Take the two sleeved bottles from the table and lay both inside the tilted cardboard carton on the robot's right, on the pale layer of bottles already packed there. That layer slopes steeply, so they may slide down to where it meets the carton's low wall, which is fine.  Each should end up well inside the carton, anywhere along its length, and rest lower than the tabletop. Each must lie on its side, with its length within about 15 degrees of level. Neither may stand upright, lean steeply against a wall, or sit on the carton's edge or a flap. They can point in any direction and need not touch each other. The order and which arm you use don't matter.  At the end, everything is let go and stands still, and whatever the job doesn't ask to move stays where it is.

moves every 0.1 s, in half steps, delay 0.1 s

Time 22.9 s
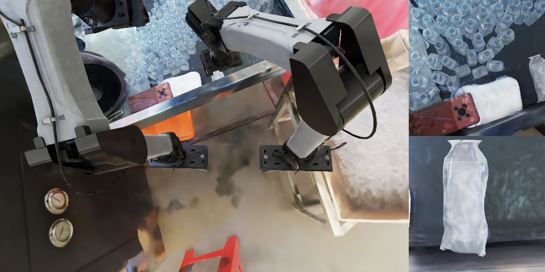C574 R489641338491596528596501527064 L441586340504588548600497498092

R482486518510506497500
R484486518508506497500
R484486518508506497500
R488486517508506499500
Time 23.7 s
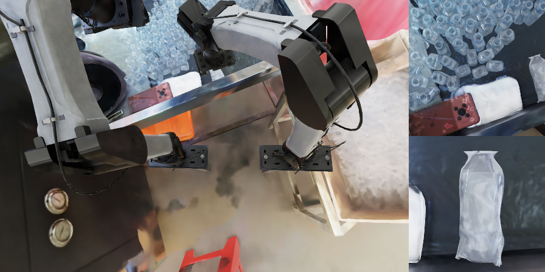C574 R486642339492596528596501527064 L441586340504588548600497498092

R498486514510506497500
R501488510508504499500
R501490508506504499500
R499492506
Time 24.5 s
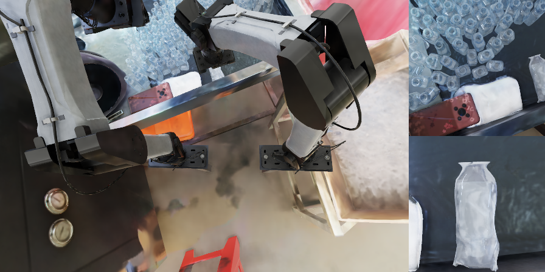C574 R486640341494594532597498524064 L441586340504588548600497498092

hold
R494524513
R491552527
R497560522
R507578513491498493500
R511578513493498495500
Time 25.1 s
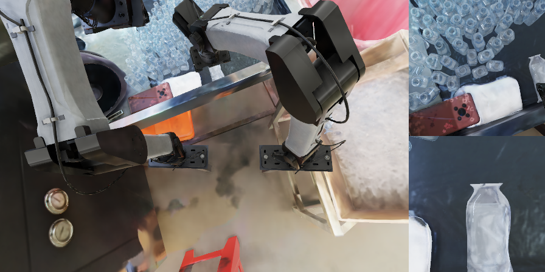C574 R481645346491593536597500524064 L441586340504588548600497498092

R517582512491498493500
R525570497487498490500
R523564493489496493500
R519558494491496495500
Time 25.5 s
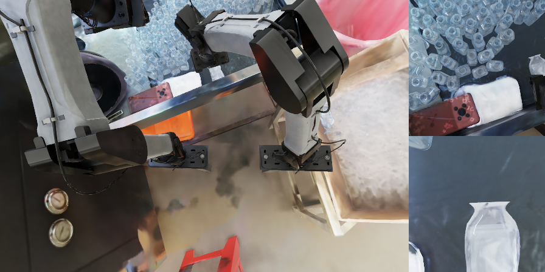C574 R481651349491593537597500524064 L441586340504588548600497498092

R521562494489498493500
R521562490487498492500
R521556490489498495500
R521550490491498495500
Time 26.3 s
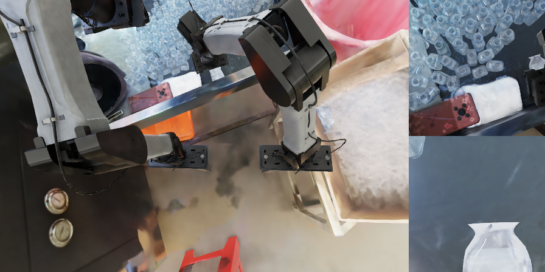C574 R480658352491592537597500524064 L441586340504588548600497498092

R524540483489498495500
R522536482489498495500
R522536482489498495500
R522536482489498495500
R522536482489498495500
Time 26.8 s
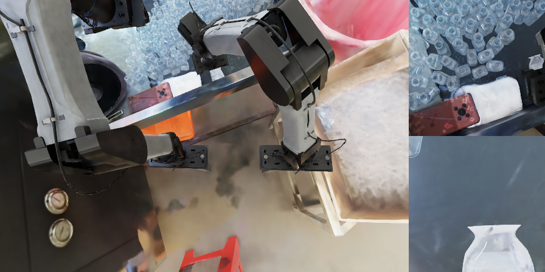C574 R480659352492593537597499524064 L441586340504588548600497498092

R518528486491498495500
R509516491494498497500
R502506496
R502502496
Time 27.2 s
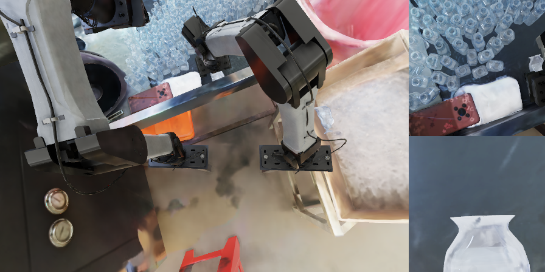C574 R482663350493594533597499524064 L441586340504588548600497498092

hold
hold
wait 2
R502500500500500500461
R502500500500500500461
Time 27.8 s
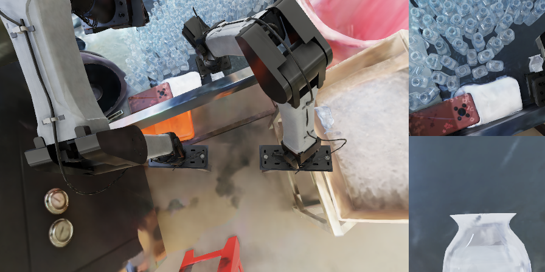C574 R483663350493594533597499525044 L441586340504588548600497498092

R500500500500500500482
R500500500500500500489
R500500500500500500489
R500500500500500500489
R500460500
R500420500
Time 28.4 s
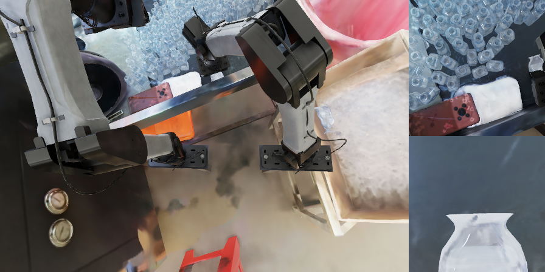C574 R483663349494595532597498525037 L441586340504588548600497498092

R495380507
R486348515509500507490
R482376512511498509490
R481418512511498511490
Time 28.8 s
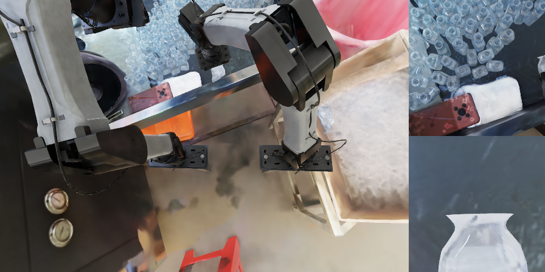C574 R485649348498596528597495524037 L441586340504588548600497498092

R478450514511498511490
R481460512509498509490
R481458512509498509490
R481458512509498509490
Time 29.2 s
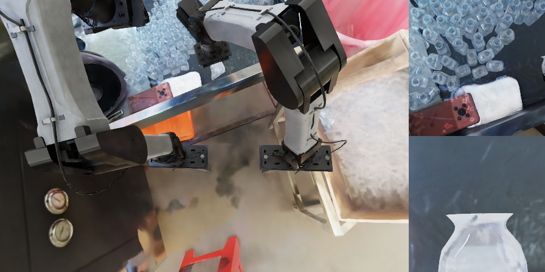C574 R484647349496596529597497524032 L441586340504588548600497498092

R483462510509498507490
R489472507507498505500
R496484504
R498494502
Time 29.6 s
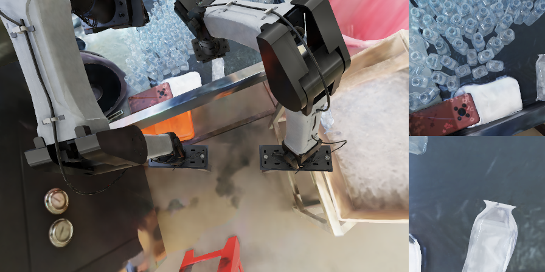C574 R483643350493595532597498524026 L441586340504588548600497498092

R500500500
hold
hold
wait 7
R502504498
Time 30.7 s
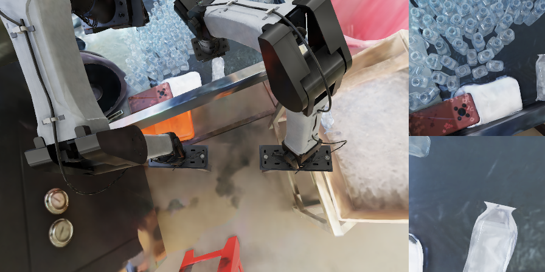C574 R483643351493594532597499525026 L441586340504588548600497498092

R502504498498500500540
R502504498498500500540
R502504498498500500521
R502502498
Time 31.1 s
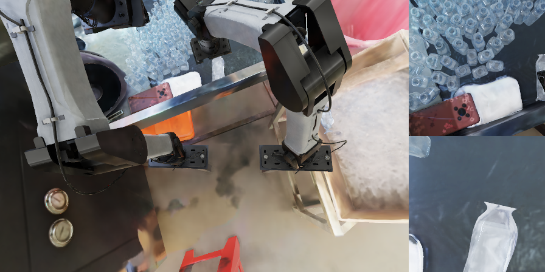C574 R483643351493594533597499525066 L441586340504588548600497498092

R502504498
R502502498
R502502498
hold
hold
hold
R500502498
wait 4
R509516495501514490500
R515530492502528482500
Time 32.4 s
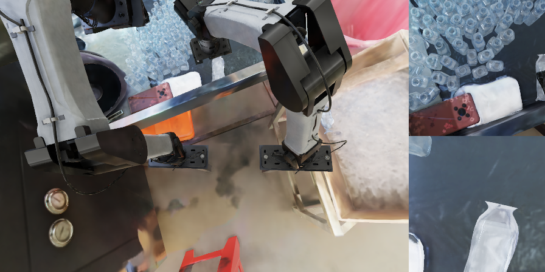C574 R483643350493595532597499525068 L441586340504588548600497498092

R521544492505540474500
R525558497505546470500
R521568507505538476500
R516562516508526487500
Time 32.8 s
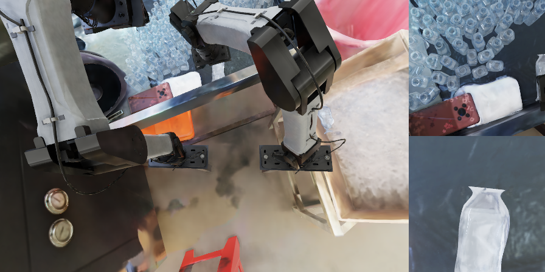C574 R486650347510595531599487510068 L441586340504588548600497498092

R510550519509516493500
R513550512505510493500
R515554506501508490500
R515550506499508492500
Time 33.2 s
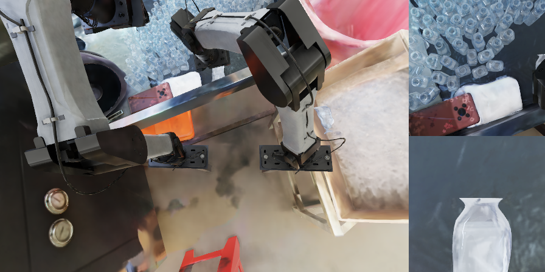C574 R485654349510594534599487505068 L441586340504588548600497498092

R515546506501506492500
R513544506501506492500
R514544504499506492500
R513544506499506492500
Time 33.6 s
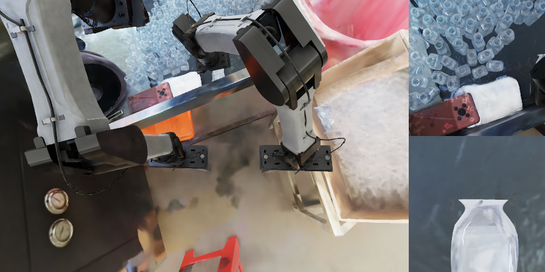C574 R485657349511594534599487505068 L441586340504588548600497498092

R513538506501506492500
R514534504501506492500
R516530504501506492500
R516528504501506492500
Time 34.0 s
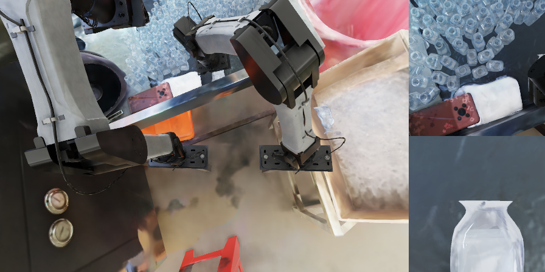C574 R485659349511594534599487505068 L441586340504588548600497498092

R513526506501506492500
R513524506501506492500
R512520503501506494500
R508510503
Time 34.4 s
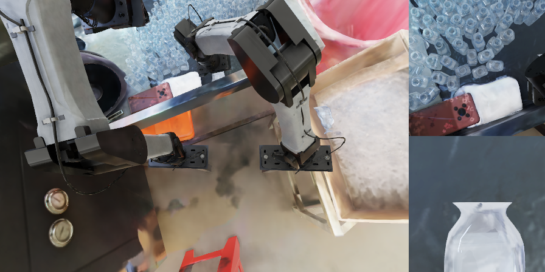C574 R487661349513593533599484504068 L441586340504588548600497498092

R506504503
R504504502
R502504500
R502504500
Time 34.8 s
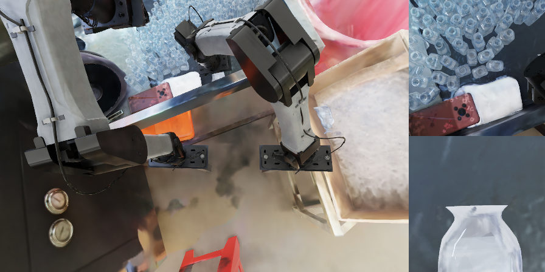C574 R487662350514593534599484503068 L441586340504588548600497498092

R502504500
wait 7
R502502498498500500460
R502502500498500500460
R502500498498498500479
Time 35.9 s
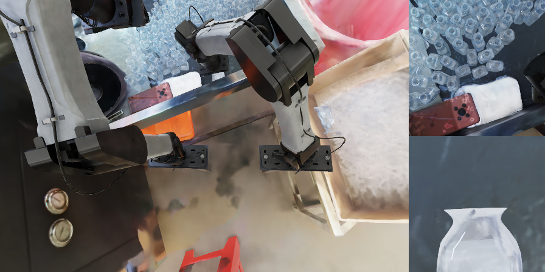C574 R487662350514593534599484502039 L441586340504588548600497498092

R500498498498498500487
R500498498498498500487
R500498498498498500488
R498458498
R498418498
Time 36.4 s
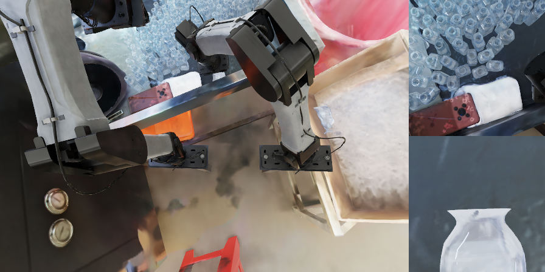C574 R488662349516593533598483502039 L441586340504588548600497498092

R489380507
R483356504507496507490
R479378504511496511490
R475410503513496514490
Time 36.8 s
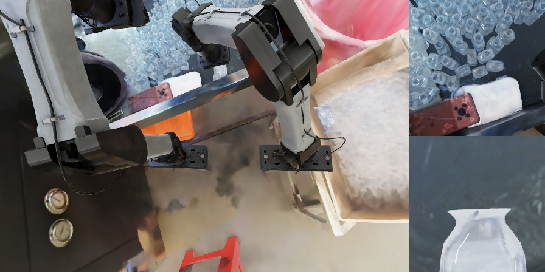C574 R490650349520594529598478501039 L441586340504588548600497498092

R473438507513496514490
R473448507511496513490
R473448509511496513490
R473448509511496513490
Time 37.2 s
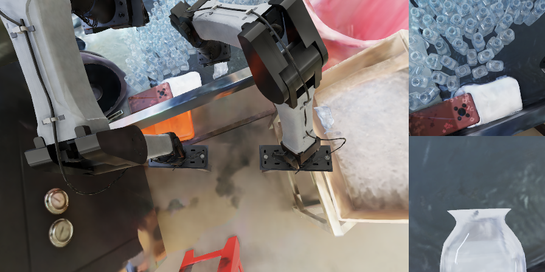C574 R490648349520594529598479501039 L441586340504588548600497498092

R477452507511496511490
R483464504507496509490
R490484499
R494500497
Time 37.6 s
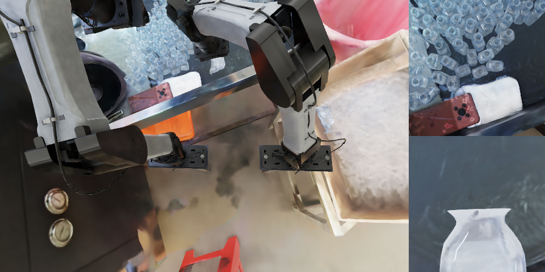C574 R488642351514593534599484502039 L441586340504588548600497498092

R496504498
R498504498
hold
hold
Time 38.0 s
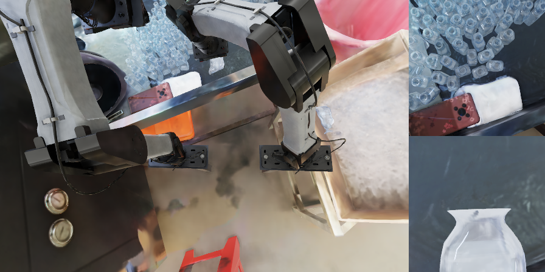C574 R487642350514593533599484503039 L441586340504588548600497498092

hold
R531502494
R560500489500498502490
R583500481
R576500489
R576504487498496502490
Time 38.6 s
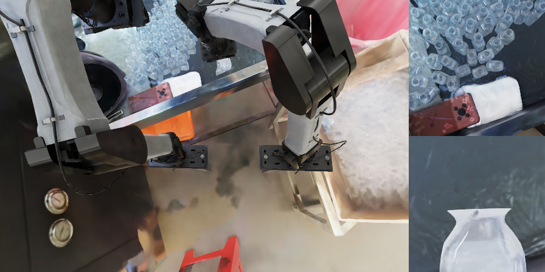C574 R496640348512593534599486503039 L441586340504588548600497498092

R579510481496494502490
R593510477496494502490
R572508484498494502490
R571510482496494502490
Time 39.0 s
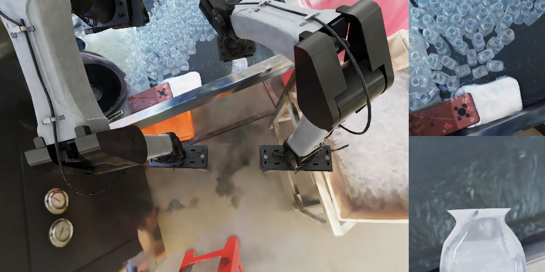C574 R508639346510593535599488504039 L441586340504588548600497498092

R577514479496492502490
R589514476496494502490
R569510480496494502490
R565512479496492502490
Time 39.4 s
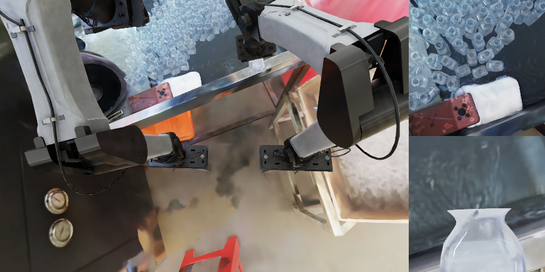C574 R520638344508593535599490506039 L441586340504588548600497498092

R571516476494490503490
R586514474494492503490
R565512479496492504490
R559514475496490504490
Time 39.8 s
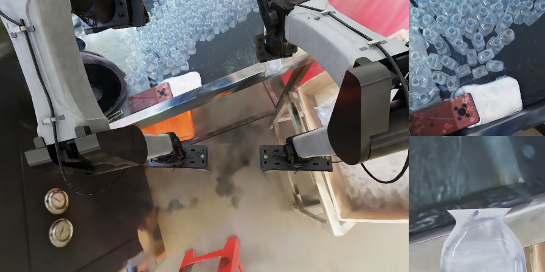C574 R533637342506594535599491507039 L441586340504588548600497498092

R566518469495488505490
R578518467495490505490
R558516472495490505490
R552518470495486505490
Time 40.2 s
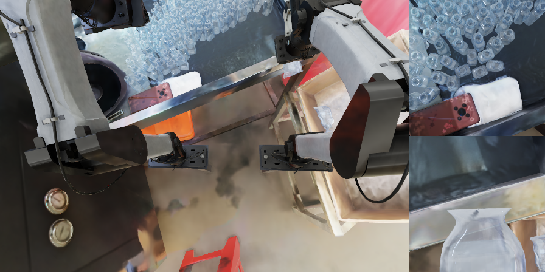C574 R546637339503594535599493509039 L441586340504588548600497498092

R559520463495486507490
R572520456495488507490
R549520461493488507490
R545522459493486507490
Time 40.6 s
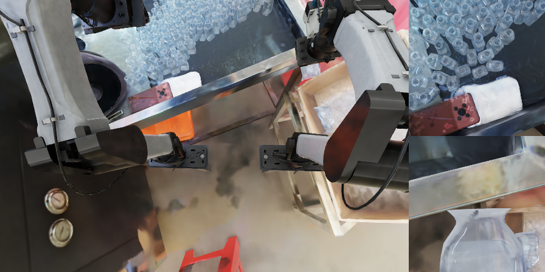C574 R556637335502594535599494510039 L441586340504588548600497498092

R550522453495486509490
R563522447495486509490
R541520458497486508490
R535520456497486508490
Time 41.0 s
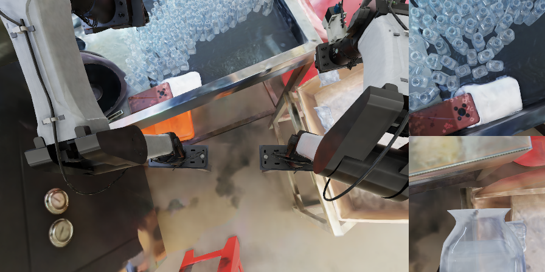C574 R567637329499594534599497513039 L441586340504588548600497498092

R540522448497488508490
R553522440497492508490
R534520454499490506490
R530522451499490506490
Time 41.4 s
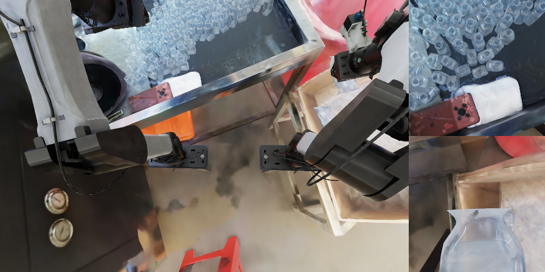C574 R577638321498594533599497514039 L441586340504588548600497498092

R531524441499490508490
R540526430499492508490
R524526448499490508490
R518528448499490508490
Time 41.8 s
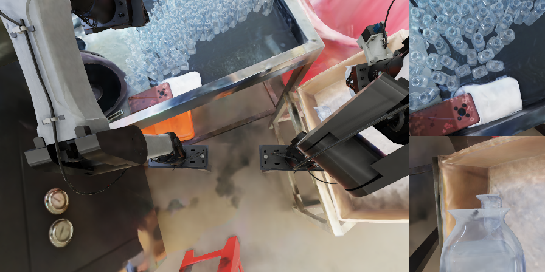C574 R586638313499594533599496514039 L441586340504588548600497498092

R519530438499492510490
R527532425499494512490
R514532445499492510490
R514536447501490510490
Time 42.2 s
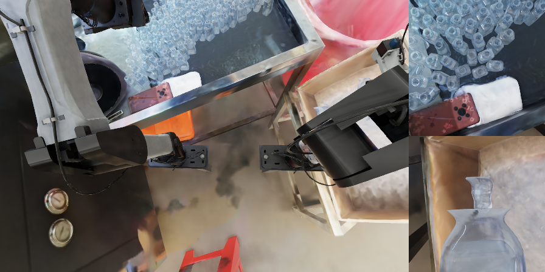C574 R592639302498595532599497514039 L441586340504588548600497498092

R515540441503492508490
R520548430503494510490
R506542448503492510490
R501556456503490510490
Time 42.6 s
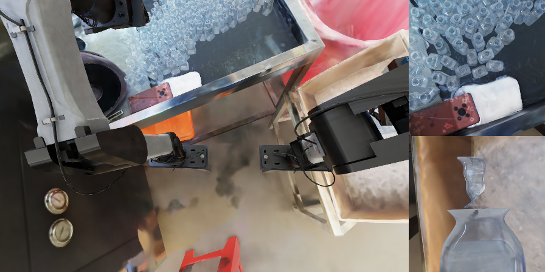C574 R598643292498595532599497514039 L441586340504588548600497498092

R501568458505492511490
R504582450503496512490
R496566463505496511490
R491572471505496511490
